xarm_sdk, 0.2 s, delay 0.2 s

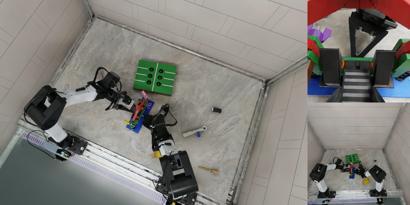R 284 -16 17, 38 67 -64, 7 67 74, 0. L 288 63 65, -5 -85 -52, -100 5 1, 36. Camera 128 -128 1012, 24 10 -97, 40 -92 0
right.set_servo_cartesian([283.9, -15.7, 16.9, 130.9, 11.9, 160.9])
right.set_gripper_position(0)
left.set_servo_cartesian([287.9, 63.0, 64.7, 178.6, -58.7, -91.8])
left.set_gripper_position(317)

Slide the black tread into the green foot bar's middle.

right.set_servo_cartesian([276.4, -20.2, 8.4, 132.9, 10.5, 161.8])
left.set_servo_cartesian([286.2, 58.2, 65.4, 178.4, -58.9, -91.3])
left.set_gripper_position(0)
